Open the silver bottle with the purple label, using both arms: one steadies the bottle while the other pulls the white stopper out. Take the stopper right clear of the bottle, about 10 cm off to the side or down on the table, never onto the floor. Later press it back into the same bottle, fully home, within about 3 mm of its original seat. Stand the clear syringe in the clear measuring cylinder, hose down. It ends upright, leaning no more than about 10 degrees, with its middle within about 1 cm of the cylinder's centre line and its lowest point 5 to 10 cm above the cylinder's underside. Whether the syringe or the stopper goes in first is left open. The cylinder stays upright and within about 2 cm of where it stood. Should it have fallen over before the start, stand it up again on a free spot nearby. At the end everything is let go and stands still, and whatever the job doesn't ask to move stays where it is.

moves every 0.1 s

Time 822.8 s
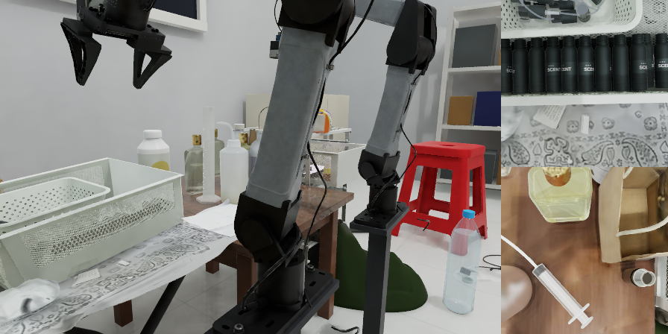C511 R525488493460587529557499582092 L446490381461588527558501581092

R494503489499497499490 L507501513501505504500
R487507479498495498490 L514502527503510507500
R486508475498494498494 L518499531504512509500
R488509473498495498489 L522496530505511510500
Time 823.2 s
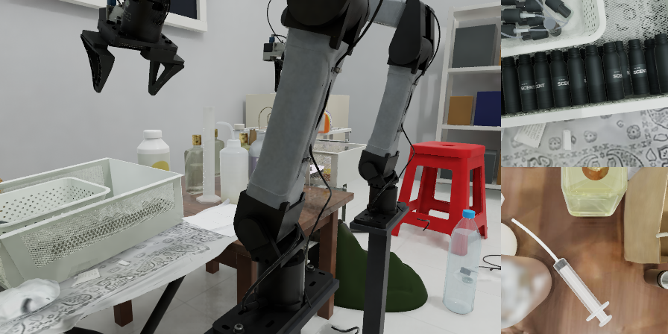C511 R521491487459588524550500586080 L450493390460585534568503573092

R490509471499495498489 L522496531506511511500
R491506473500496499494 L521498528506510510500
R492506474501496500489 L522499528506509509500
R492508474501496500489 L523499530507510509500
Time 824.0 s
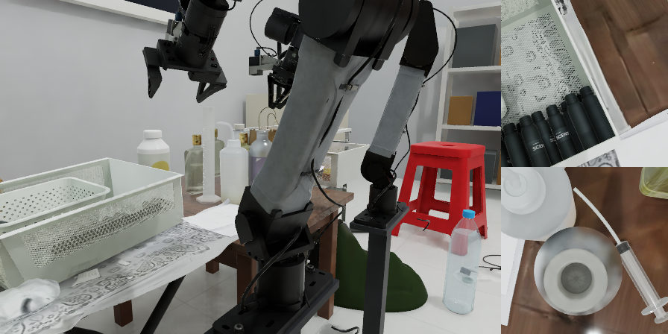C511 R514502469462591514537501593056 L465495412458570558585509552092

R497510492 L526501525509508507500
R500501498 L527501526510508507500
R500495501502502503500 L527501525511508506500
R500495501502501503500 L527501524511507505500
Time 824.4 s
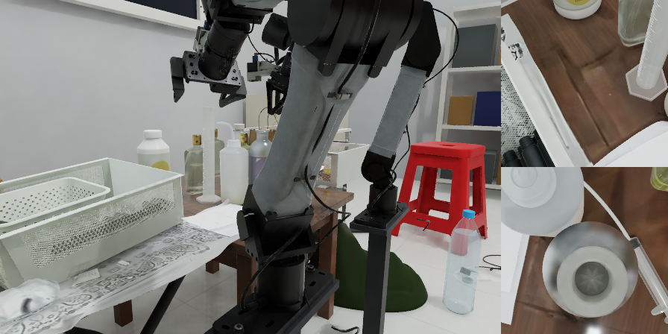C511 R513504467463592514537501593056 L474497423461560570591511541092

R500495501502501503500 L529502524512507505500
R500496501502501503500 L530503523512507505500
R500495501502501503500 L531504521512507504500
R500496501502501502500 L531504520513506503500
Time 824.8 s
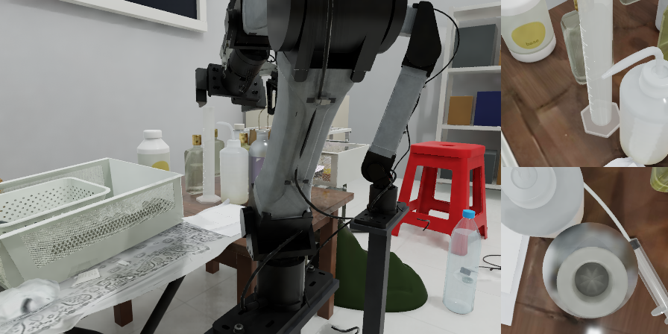C511 R513504467462592514537501593056 L486500432467547582594511532092

R500495501502501502500 L533504520513506503500
R500495501502501502500 L521502511509503502500
R500495501502501502500 L521504509509502501500
R500495501502501502500 L525504513512502501500
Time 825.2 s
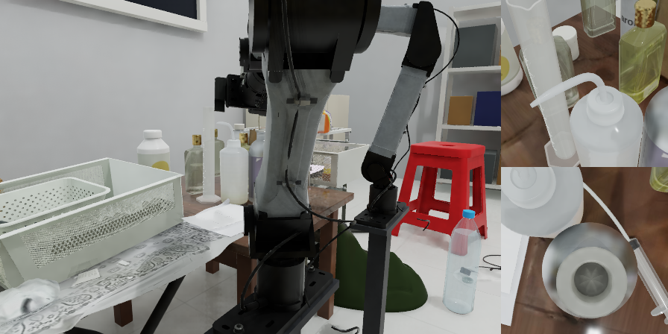C511 R513504468462592514537501593056 L495501438472535589596510526092

R500495501502501502500 L533508516514504501500
R500495500502500502500 L532515513513503500500
R500496500 L528520508511501500500
R499497500 L523519505510500499500
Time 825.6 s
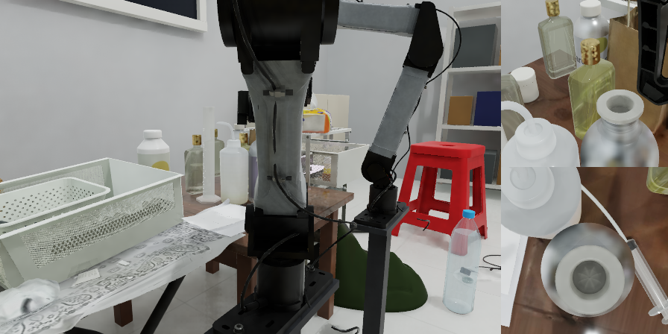C511 R514504468462591515537500593056 L507505443478518596598507521092

R499499501 L517515504508498499500
R498499500 L511514500507497499500
L507513498507496499500
L504512496506496499500
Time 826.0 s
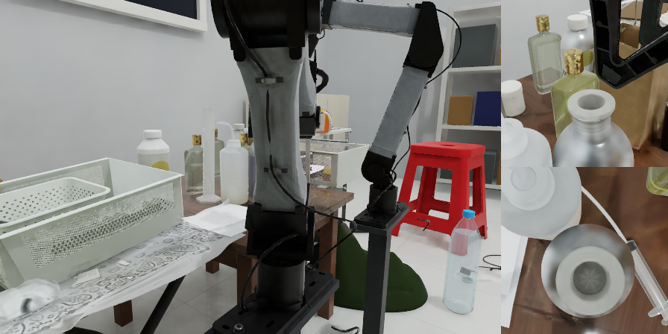C511 R514503467462591516537500593056 L512509444478508597597504522092

L503511497504496499500
L503508497504497499500
L504507497504497499500
L504508497504497499500
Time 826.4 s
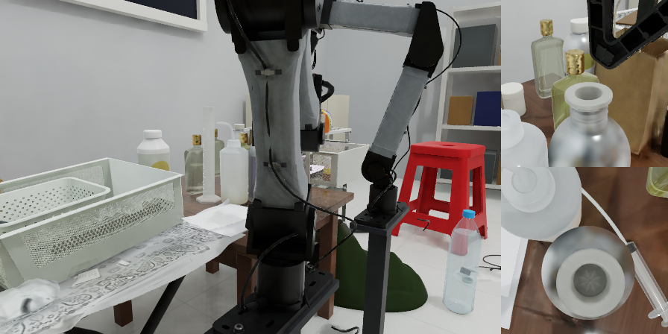C511 R513503468461591516537500593056 L513512443475503597597502525092

L504508498504497499500
L502506498502498500500
L501503498
L501499499
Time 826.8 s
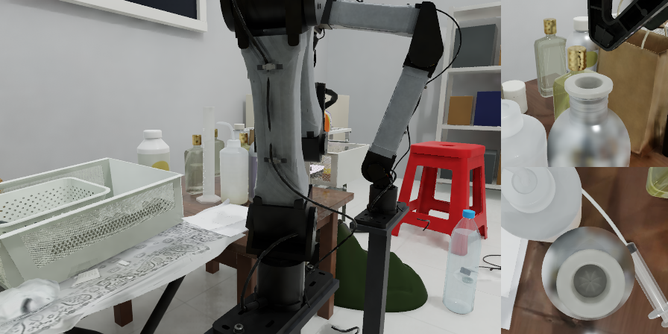C511 R513503468461591516537500593056 L513514443473502596596501527092

L501497499
L502497500
L502497500
L502497500
L502497500
L502497500
L501498500
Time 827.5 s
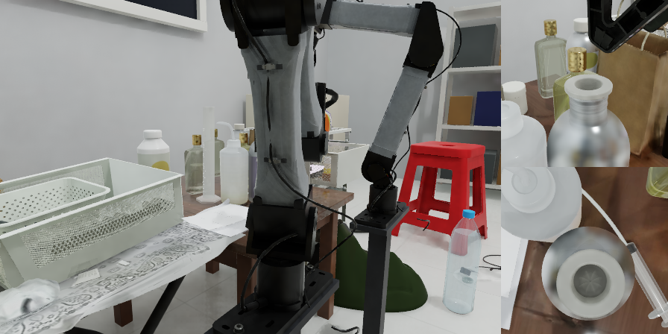C511 R513503468461591516537500593056 L514514443473501596596501527092

hold
hold
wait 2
R497506502 L502508512501495499500
R493512504 L504517523501490497500
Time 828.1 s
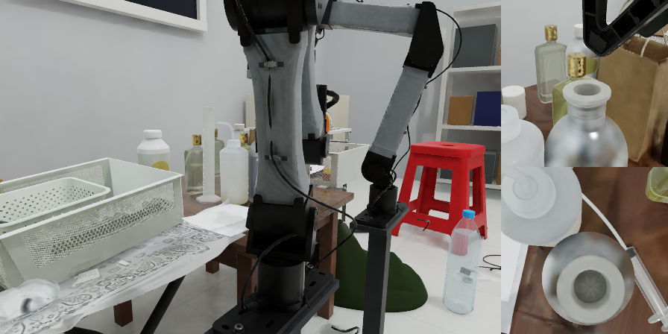C511 R512504468460590516537500593056 L514516445472500596596500528092

R493516504 L504523529500487497500
R493518504 L502519527502485496500
R492520504499501498500 L500520524503484495500
R491522505499501497500 L499527521501483496500
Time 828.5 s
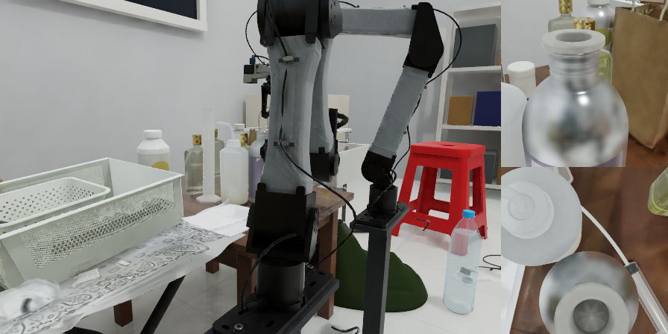C511 R509507469458589517537500593056 L516527453460503591591501540092

R494521504498501496500 L498529520502481496500
R496518503498501496500 L497529520503479496500
R498514501499500497500 L496522516503481496500
R498513502499500497500 L492515517502479497500
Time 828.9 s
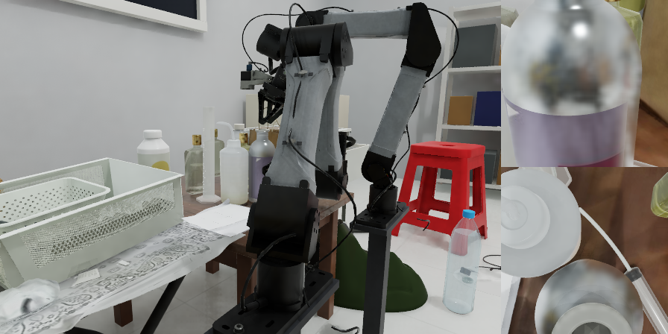C511 R508510470458589517538500593056 L517538458446504584584502554092

R499514502499500497500 L490508520503477497500
R498515502499500497500 L485506525503475497500
R498516502499500497500 L480505523503474497500
R499513501499500497500 L481500516504480497500
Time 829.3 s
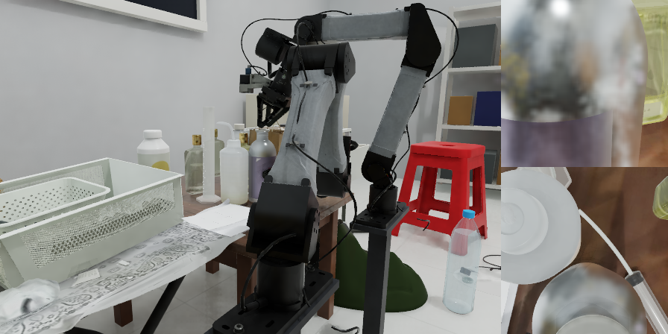C511 R507513470458589517538500593056 L515542467428505569569502572092

R500511501498500497500 L477497512505483497500
R500509501499500497500 L477497511504486498500
R499508501499500497500 L482498510504490499500
R500508501499500497500 L484499509503492499500
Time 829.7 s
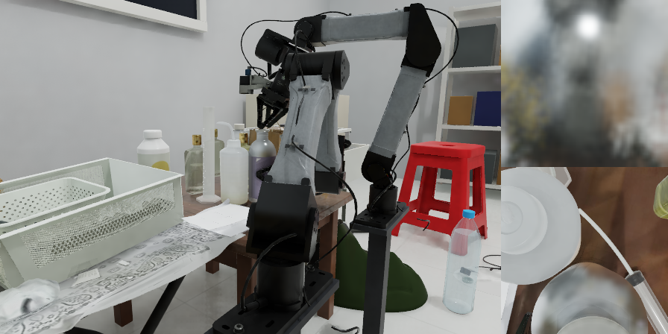C511 R507513470458589517538500593056 L510542469420504560560499580092

R500508501499500497500 L485499509502493499500
R500508501499500497500 L486498510502493499500
R500508501499500497500 L486498510502494499500
R500508501499500497500 L487499509502494499500
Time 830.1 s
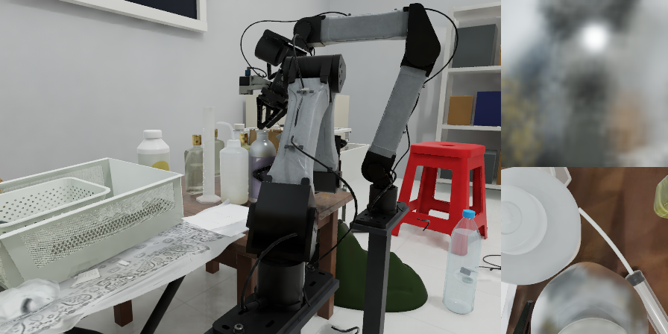C511 R507514470459590517538500593056 L507542471417503556556499583092

R500507501 L489499508501496499500
R500504501 L493500504500497499500
L496502502500498500500
L497501501501499500500
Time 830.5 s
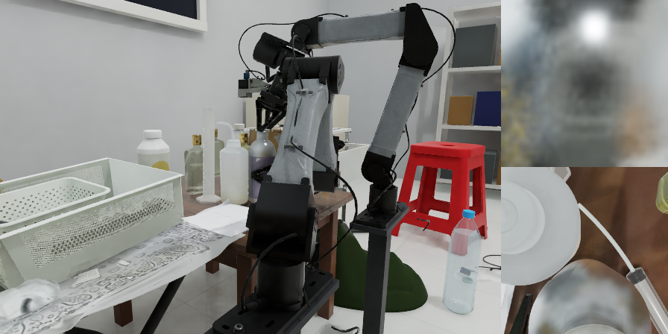C511 R507515470461590516538500593056 L506543471416504555555501584092

L497501501
L497502501
L496503501
L496503501
L497503501
L497503501
L497503501
L496503501
L496503501
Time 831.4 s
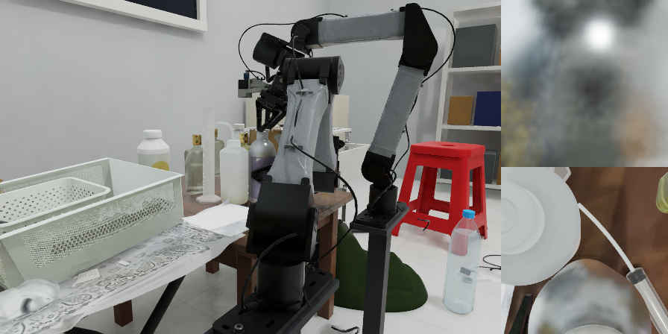C511 R507515470461590516538500593056 L506543471416503555555500584092

L497502501
L497501501
L497501501
L497501501
L497501501
L497501501
L497500501
L497500501
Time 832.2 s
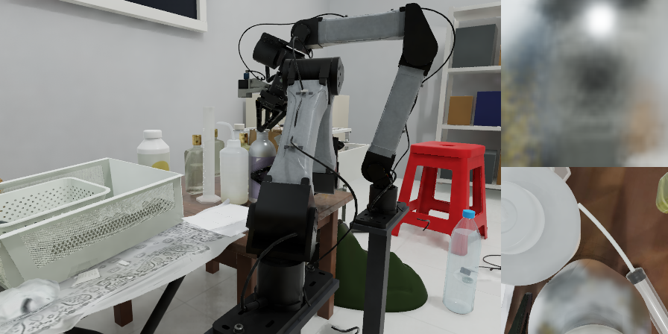C511 R507515470461590516538500593056 L506543471416504554554501584092

L498499501
hold
L500499502
L500499501
L500498501
L500498502
L500498502
L500499501
L500500500
L500500500500500500494
L500500500500500500494
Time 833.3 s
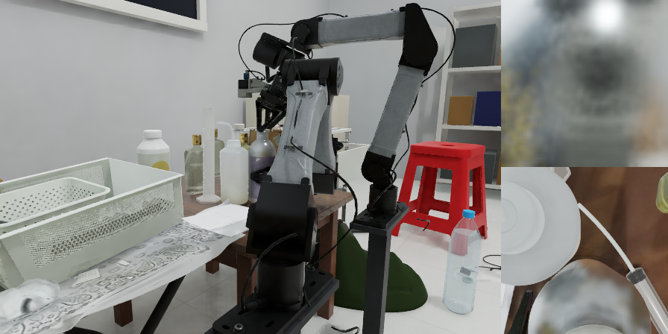C511 R507515470461590516538500593056 L505544471416504554554501584088

L500500500500500500488
L500500500500500500488
L500500500500500500488
L500500500500500500488
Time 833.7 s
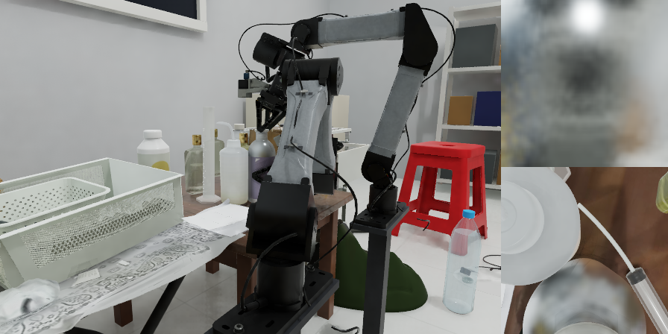C511 R507515470461590516538500593056 L505544471416504554554501584074

L500500500500500500488
L500500500500500500494
L500500500500500500494
L500500500500500500494
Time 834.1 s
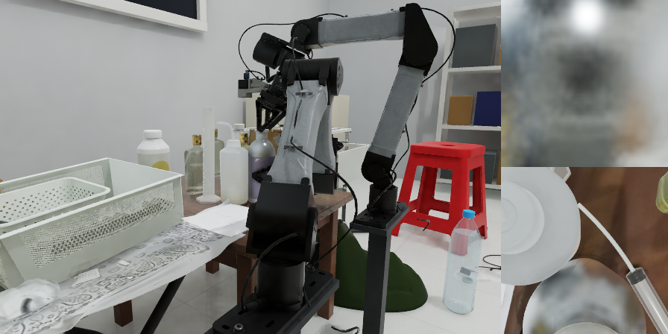C511 R507515470461590516538500593056 L505544471416504554554501584074

L500500500500500500504
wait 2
R500500500500500500495
R500500500500500500495
R500500500500500500495
R500500500500500500495
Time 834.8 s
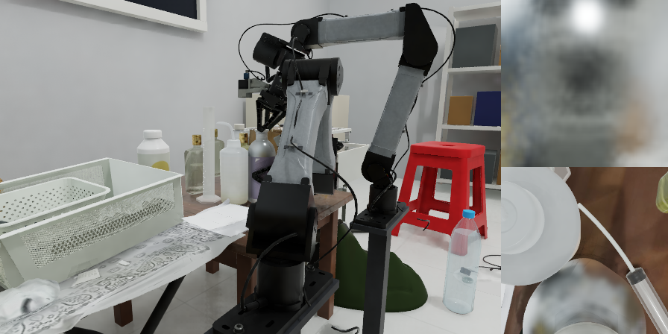C511 R507515470461590516538500593050 L505544471416504554554501584074

R500500500500500500495
R500500500500500500495
R500500500500500500495
R500500500500500500495
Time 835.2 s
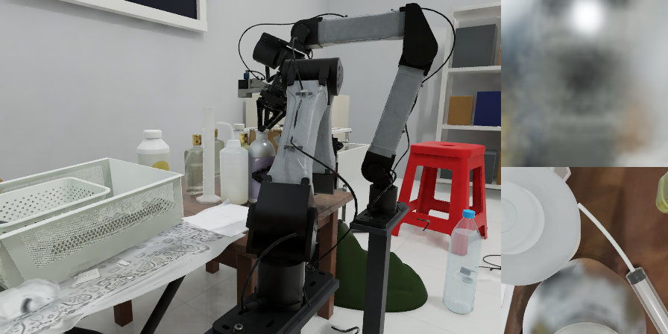C511 R507515470461590516538500593043 L505544471416504554554501584074

R500500500500500500495
R500500500500500500495
R500500500500500500495
R500500500500500500495
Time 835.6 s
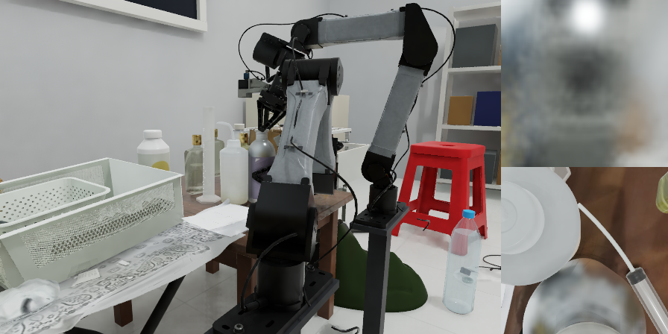C511 R507515470461590516538500593037 L505544471416504554554501584074

R500500500500500500495
R500500500500500500495
R500500500500500500495
R500500500500500500509
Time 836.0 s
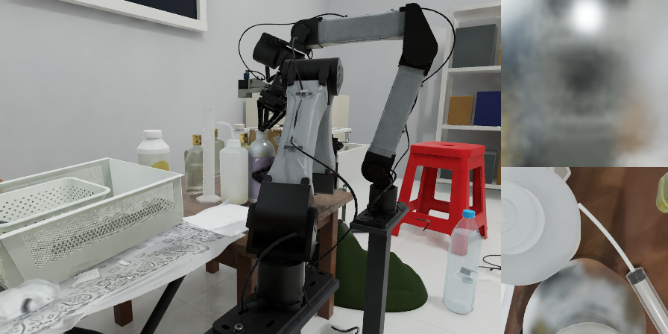C511 R507515470461590516538500593036 L505544471416504554554501584074

hold
hold
hold
R499494500
R498488500
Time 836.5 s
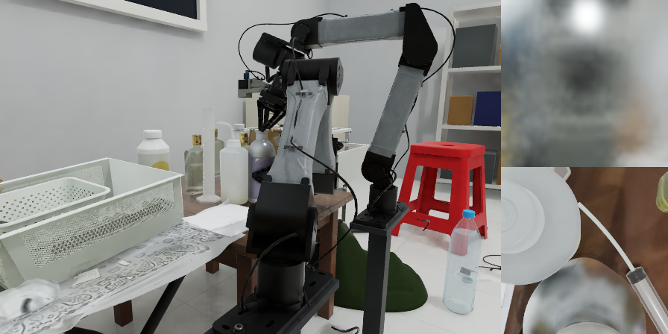C511 R507515470461591516538500593037 L505544471416504554554501584074

R497479501
R495471502
R488465506
R482463509
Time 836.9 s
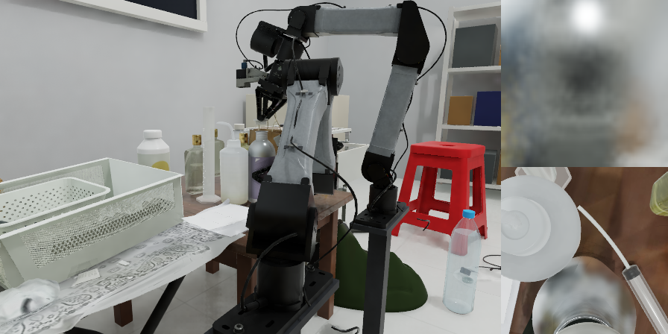C511 R505507471462591516538500593037 L505544471416504554554501584074

R472472516
R467482521
R465490524
R476494517
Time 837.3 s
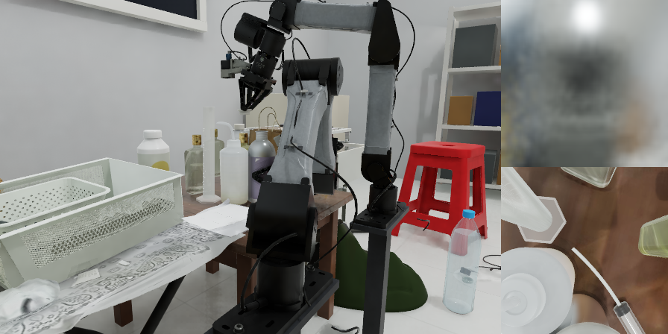C511 R494502478462591517539499592037 L505544471416504554554501584074

R475494516
R472493518
R465494522
R475498515
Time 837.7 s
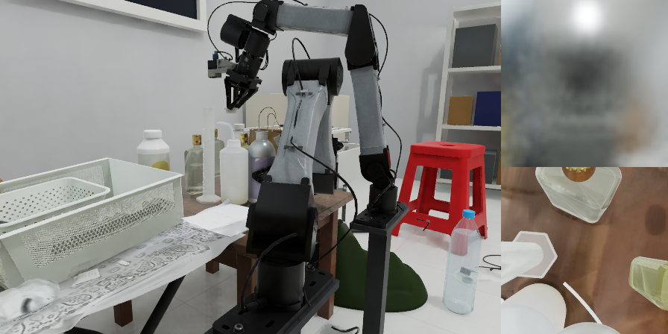C511 R486501484462591518539498592037 L505544471416504554554501584074

R476498514
R475495515
R479495513500498503500
R488500507
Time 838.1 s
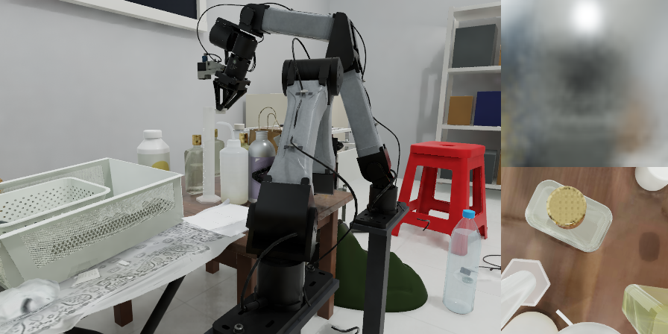C511 R478502489463591518539497592037 L505544471416504554554501584074

R504500495
R514498488499499502500
R527498479
R534491474499499504500
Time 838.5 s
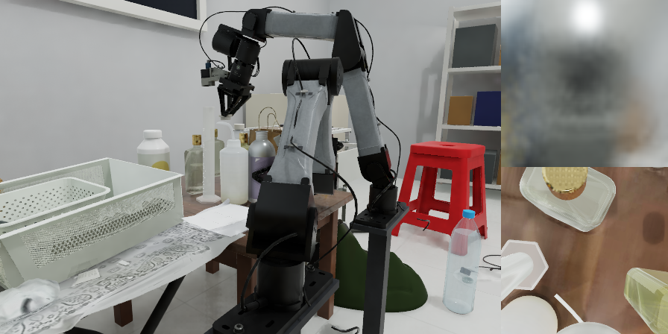C511 R483506487466592517538497592037 L505544471416504554554501584074

R537487472500499505500
R526488477500499505500
R525493476499499504500
R527498475498500503500
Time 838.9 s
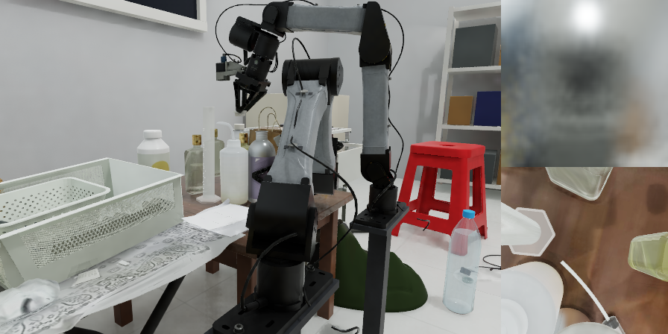C511 R493504480463591517537498593037 L505544471416504554554501584074

R534499471
R525495477499500504500
R524497481500501504500
R523502483
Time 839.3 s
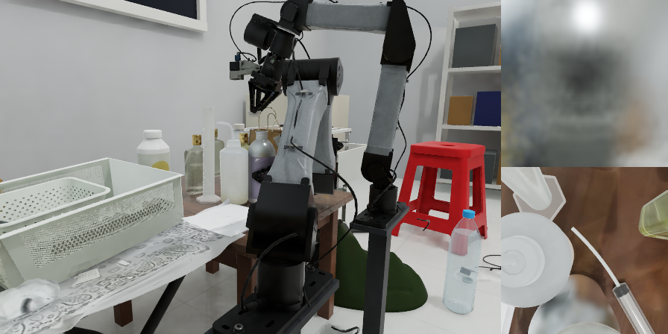C511 R501503474462591517537498593037 L505544471416504554554501584074

R524505484
R519502487
R511505492
R505508495
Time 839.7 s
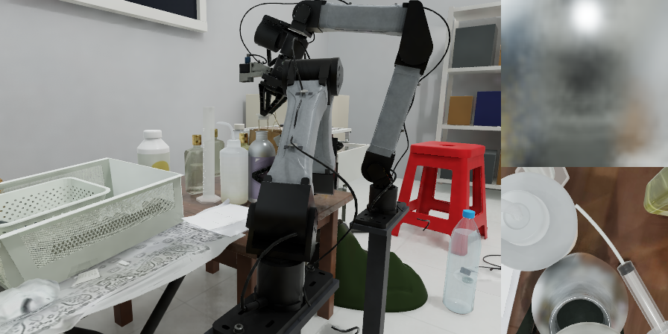C511 R508506470461591517537499593037 L505544471416504554554501584074

R502511497
R502507497
R501505497
R500504498
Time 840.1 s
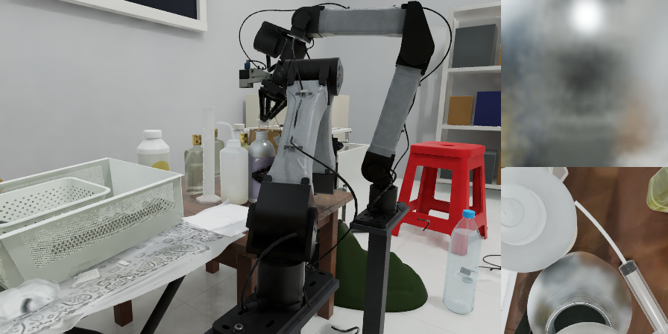C511 R508509470462591517537499593037 L505544471416504554554501584074

R500506498
R499507498
R500505498
R501502497
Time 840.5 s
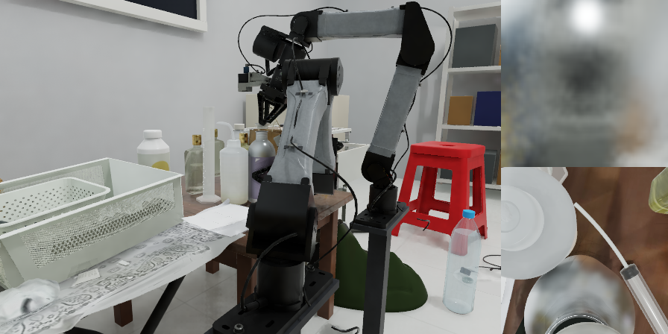C511 R507511471462591517537499593037 L505544471416504554554501584074

R501500497
R501499497
R501498497
R501498497
R501498497
R501498497
R501498497
R501499498
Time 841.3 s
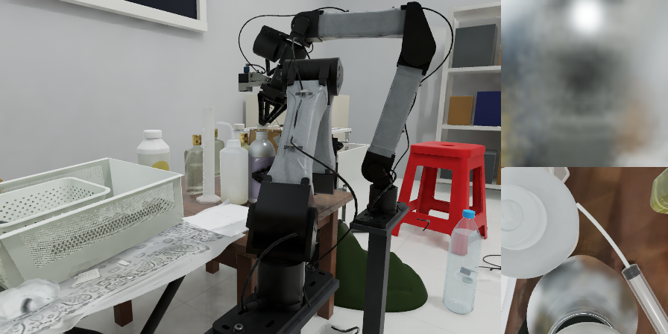C511 R507511470461591517537499593037 L505544471416504554554501584074

hold
hold
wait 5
R500500499
R500500498
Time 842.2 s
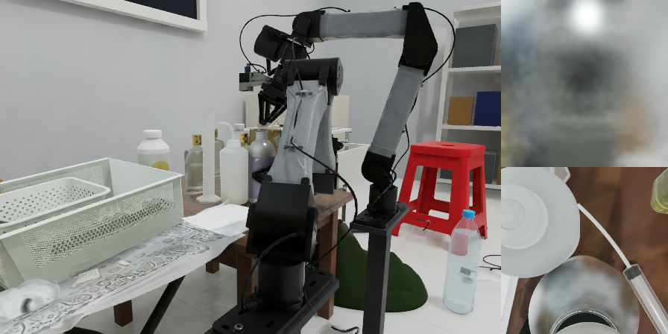C511 R507511470461590517538499593037 L505544471416504554554501584074

R500500498
hold
hold
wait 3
R500503501
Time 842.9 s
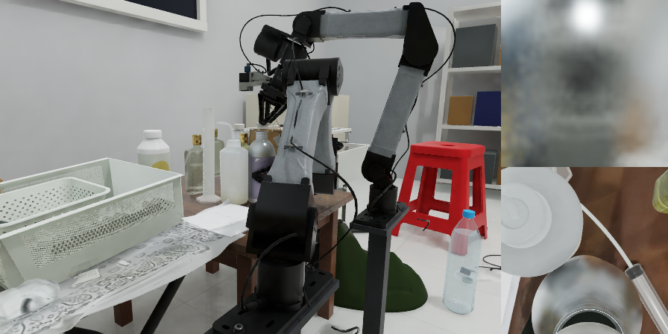C511 R507511469461590517538499593037 L505544471416504554554501584074

R500505502
R500506502
R501506501
R501506501
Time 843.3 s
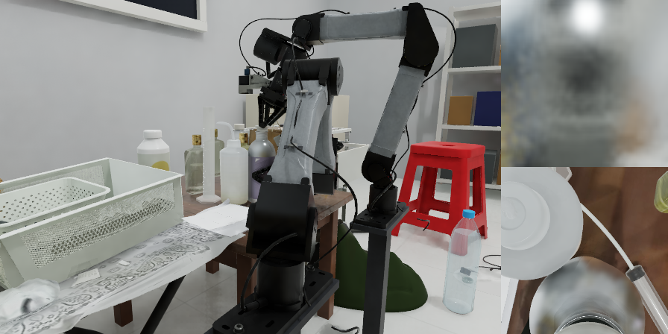C511 R507513470460590517538499593037 L505544471416504554554501584074

R501507501
R500510502
R500513502
R500513501499499497500
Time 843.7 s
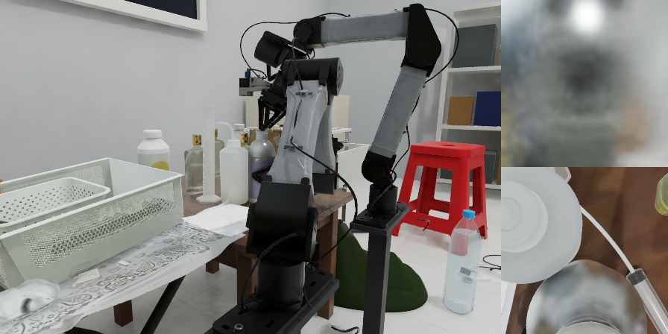C511 R507515470459590517538499592037 L505544471416504554554501584074

R500510501
R499503502
R499499502
R499499502
R498498502
R498498501
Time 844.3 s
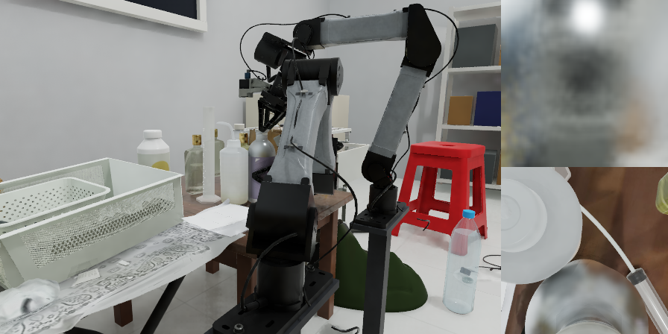C511 R507515470460590517538499592037 L505544471416504554554501584074

R498498501
R498498502
R498498502
R498498502
R498498502
R498498502
R498498501
R498498501
R498498501
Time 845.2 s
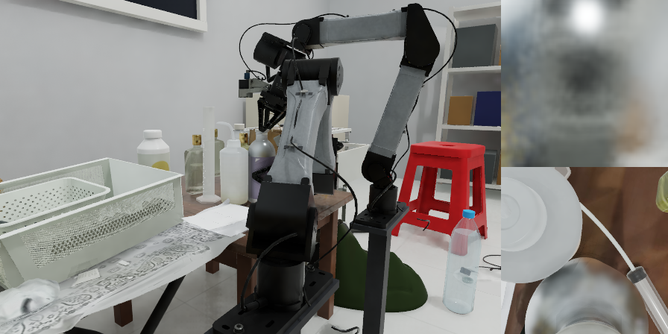C511 R507515470460590517538499593037 L505544471416504554554501584074

R498498501
R498498501499499500519
R498498501499499500519
R498498501499499500510
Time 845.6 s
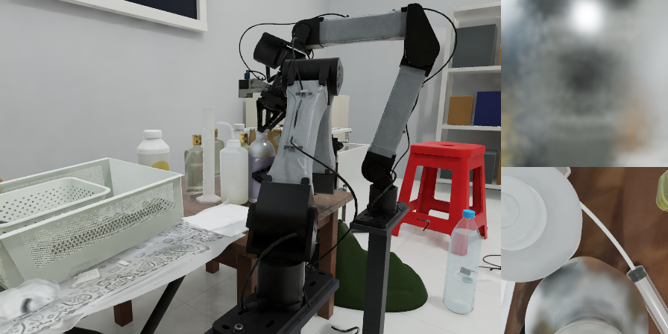C511 R507515470461590517538499593055 L505544471416504554554501584074

R498498501
R497498501
R497498501
R497487501
R498476501
R509460498
